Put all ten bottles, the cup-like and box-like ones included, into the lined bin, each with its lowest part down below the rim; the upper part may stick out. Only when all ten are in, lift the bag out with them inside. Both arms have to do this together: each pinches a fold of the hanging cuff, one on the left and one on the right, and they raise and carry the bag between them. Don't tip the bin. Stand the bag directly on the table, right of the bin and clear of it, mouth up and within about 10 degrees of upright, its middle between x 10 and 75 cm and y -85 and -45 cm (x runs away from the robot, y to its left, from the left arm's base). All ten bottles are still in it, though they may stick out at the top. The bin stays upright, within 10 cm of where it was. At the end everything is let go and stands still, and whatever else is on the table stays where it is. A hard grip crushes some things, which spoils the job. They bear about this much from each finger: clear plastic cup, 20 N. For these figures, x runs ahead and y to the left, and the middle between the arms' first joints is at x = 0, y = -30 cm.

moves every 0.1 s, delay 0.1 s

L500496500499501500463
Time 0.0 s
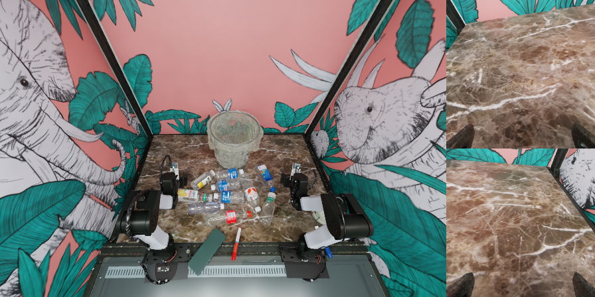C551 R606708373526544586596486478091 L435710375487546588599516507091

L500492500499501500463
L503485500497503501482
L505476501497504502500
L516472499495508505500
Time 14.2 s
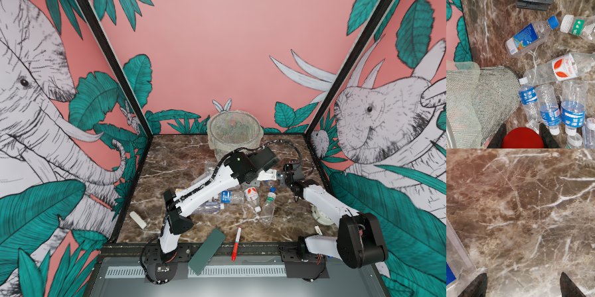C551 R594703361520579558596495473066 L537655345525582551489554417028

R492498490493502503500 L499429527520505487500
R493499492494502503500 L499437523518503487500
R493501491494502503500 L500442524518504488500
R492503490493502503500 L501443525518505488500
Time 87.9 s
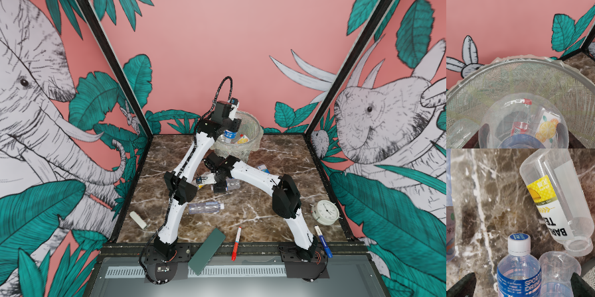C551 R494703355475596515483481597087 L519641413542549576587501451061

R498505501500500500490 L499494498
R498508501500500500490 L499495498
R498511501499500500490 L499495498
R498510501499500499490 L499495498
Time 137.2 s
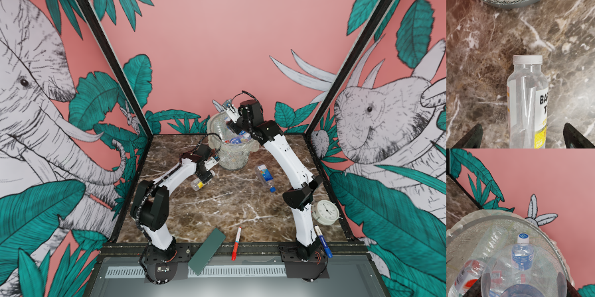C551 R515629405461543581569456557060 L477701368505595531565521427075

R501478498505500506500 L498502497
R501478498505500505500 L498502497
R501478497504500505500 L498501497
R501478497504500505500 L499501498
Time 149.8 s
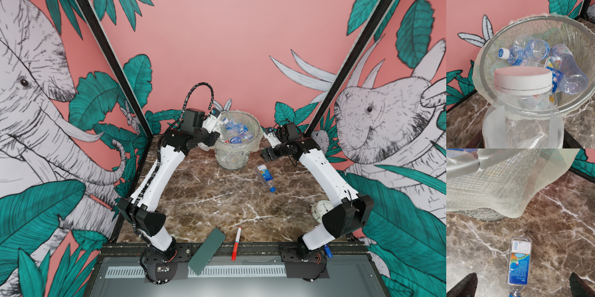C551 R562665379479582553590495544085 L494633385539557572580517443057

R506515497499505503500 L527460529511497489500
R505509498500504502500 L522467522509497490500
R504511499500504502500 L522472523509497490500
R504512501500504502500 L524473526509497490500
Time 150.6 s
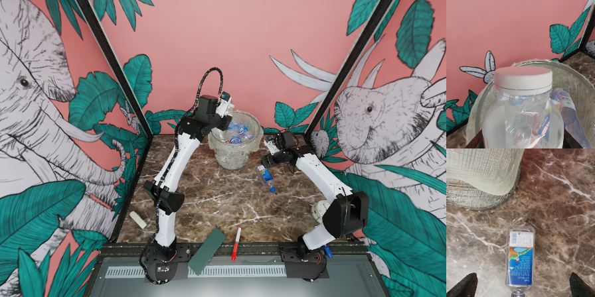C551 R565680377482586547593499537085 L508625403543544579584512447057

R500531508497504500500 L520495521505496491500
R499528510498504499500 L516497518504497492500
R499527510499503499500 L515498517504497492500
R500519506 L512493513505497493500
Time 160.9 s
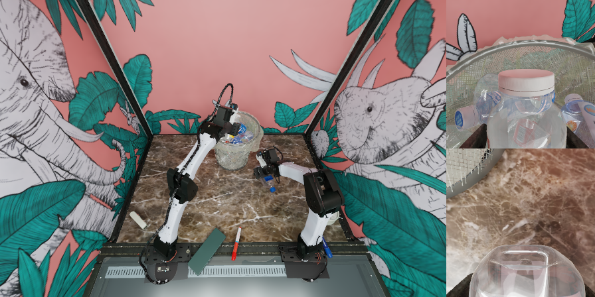C551 R563719383484589542594500535082 L518653418538554575588503453071

R501498500500500500490 L500504497
R501498500500500500490 L498499493
R501498500500500500490 L497494490498502500500
R502493499500501500490 L493484484499503500500
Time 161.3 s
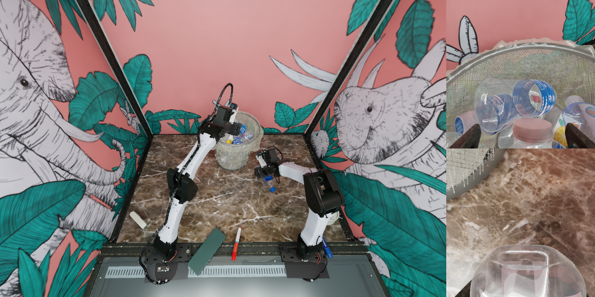C551 R563719383484589542594500535068 L518652418538554576589503454078

R503487498500501501490 L489475478500504499500
R504475495501501502490 L483468472502506497500
R506463492502502504490 L480462469504509495500
R507451491504502505490 L479464473506510493500
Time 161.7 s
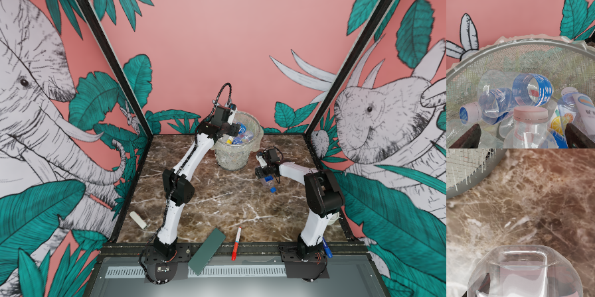C551 R563717382483589541594501535061 L516650413540555574588502452078

R510447491504502505495 L478465481508509492500
R510456490503502505495 L482473486508508493500
R509458491503502505495 L486478487508509494500
R507455493504501505505 L488480486508510494500
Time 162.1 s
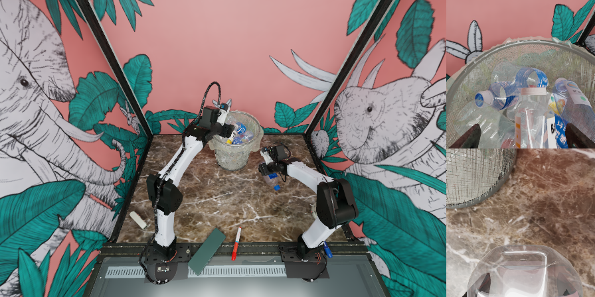C551 R565704380480586546594504534061 L508645407547550573585498447078

R507448494505501505500 L486480484508510493500
R505456497505501504500 L489478487507508494500
R504454499507501504500 L488477487508508494500
R503454499507500503500 L487479486509509493500
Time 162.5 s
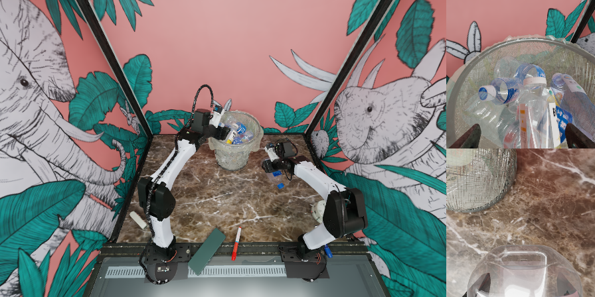C551 R567692378477583550594506534061 L504644404553545572582495443078

R503447500508500504500 L483484482508509493500
R503454502508500503500 L487483486508508495500
R501452502509500503500 L489481486509508494500
R501453501509499503500 L489482484510510494500
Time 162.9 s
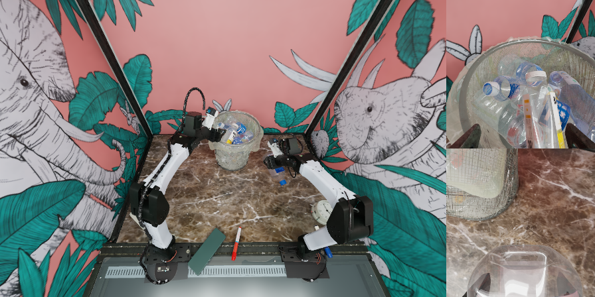C551 R567681378474579555594507534061 L499643401558539571579493439078

R500446502510499503500 L484487482509510493500
R500453502509499503500 L488485486508508495500
R499451503510499503500 L490485486509509494500
R497451503510499503500 L490487484509510494500
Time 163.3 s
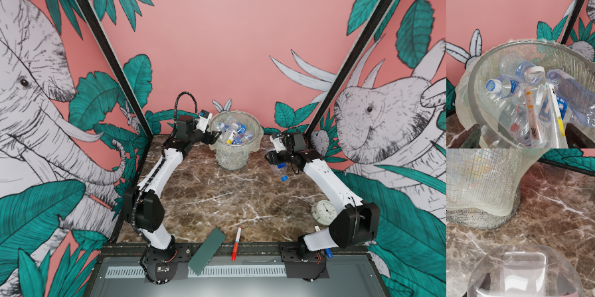C551 R566669379471574561593506536061 L494643398565532569575491434078

R496445504512499503500 L485492482509510493500
R497452503510499502500 L488489486508508495500
R495452504511499503500 L491489486509509495500
R491451506511499503500 L492490484509510494500
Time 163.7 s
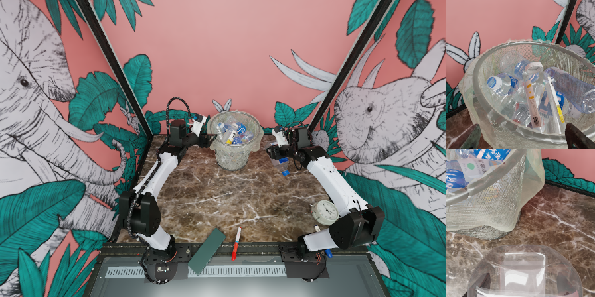C551 R566658381470569566593505537061 L489644396570526567571490430078

R487446508513498503500 L487496482509510493500
R489455507511499503500 L490494486508508495500
R487461511510499502500 L493493487508508495500
R485465515509500502500 L495493487508508494500
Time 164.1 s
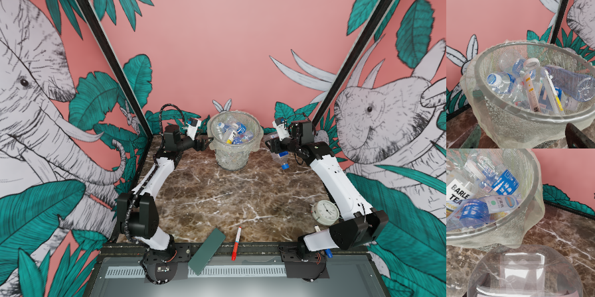C551 R562646383466561572591503540061 L485647393574519564567490426078

R480458519512499502500 L491499486508508494500
R487465515510501502500 L493497488506507495500
R487464516511501502500 L495496490507507496500
R484461520512501503500 L497497490507507496500
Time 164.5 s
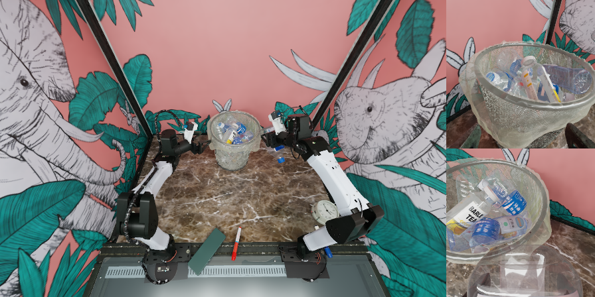C551 R556638387463555575590501544061 L483649392577513562563491423078

R478455524514501504500 L495505491506507495500
R484462519512501503500 L495505493504506496500
R484461519513502504500 L496506495504506497500
R483459521514502504500 L497511497503506497500
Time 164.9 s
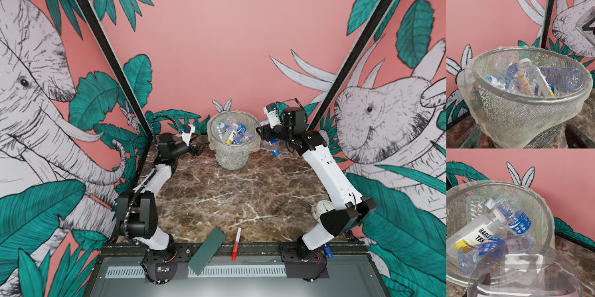C551 R549631391461550577589499546061 L481650390580507560560493420078

R477453525516501505500 L496519498502506497500
R483461520514501504500 L497519499500505497500
R484461520514501504500 L497517499501505497500
R482459521515501504500 L498515499502505497500
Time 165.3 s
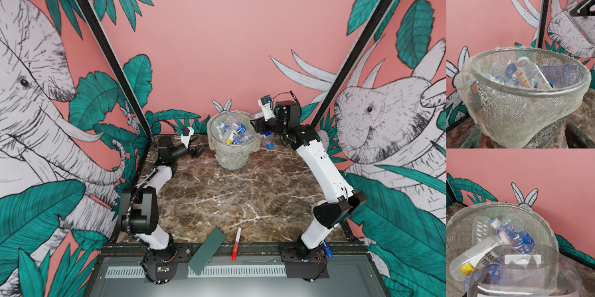C551 R542624397458542580588497548061 L481653390582503557557494418078

R475453525517500505500 L497518499502505497500
R481462519514501504500 L497516499501504498500
R481465520515501504500 L497517499501504498500
R479465522515500504500 L497517500502504498500
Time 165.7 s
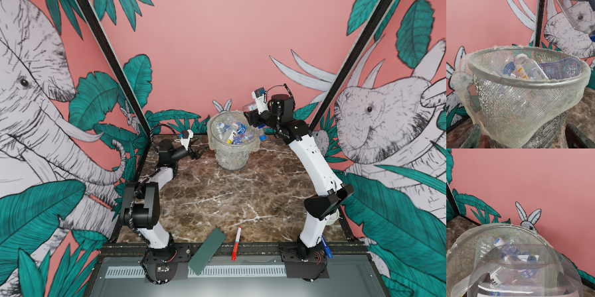C551 R534617403455533583587494550061 L480657390584499554554495416078

R478463523516500504500 L497520501501504498500
R475470525516499504500 L497526501501505497500
R475479525515499503500 L497527501502505496500
R478490526513499502500 L497528501503506496500
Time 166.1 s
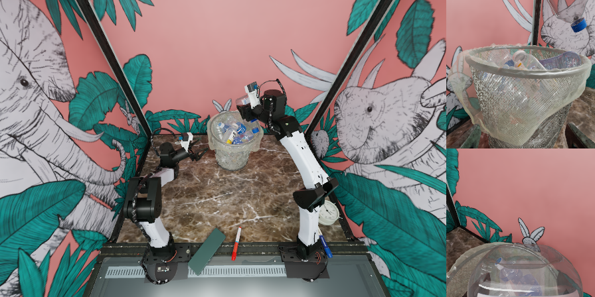C551 R525612411451523584585490552061 L480663391586494551551496414078

R482497524511499502500 L497525500503505497500
R487498519509500502500 L497517499503504497500
R492494514508500502500 L497513498503504498500
R494494511507500502500 L497513499502503498500
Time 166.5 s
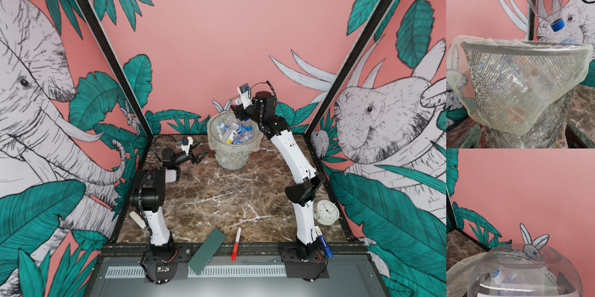C551 R520618417450521584584487553061 L480669392587490548548498412078

R495493509506500502500 L497515500500503499500
R495491507506500502500 L497514500500502499500
R495492507505500502500 L497512501
R497489505506500502500 L497510501
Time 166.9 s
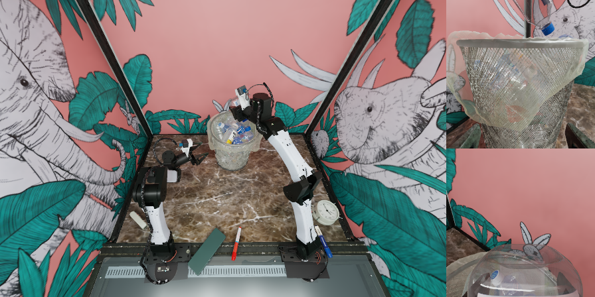C551 R519622420450523584584486553061 L480671392588487545546500411078

R497487504506499502500 L496511501498501499500
R498488503505499502500 L496512502
R497490504505499502500 L496514503497502499500
R498491505505500502500 L496513503497502500500
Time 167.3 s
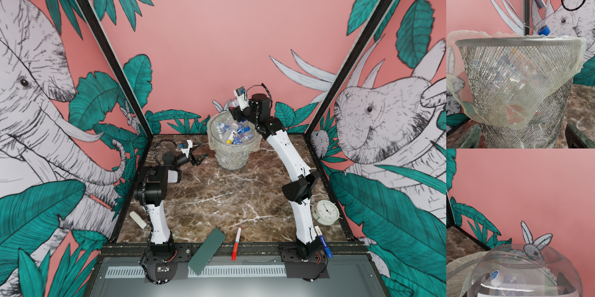C551 R518623421450523583583485554061 L480672391588485544545501411078

R499489504505500503500 L496510503
R500487504505501503500 L497506503
R500487503505501503500 L497505503
R500488503505501503500 L497506504
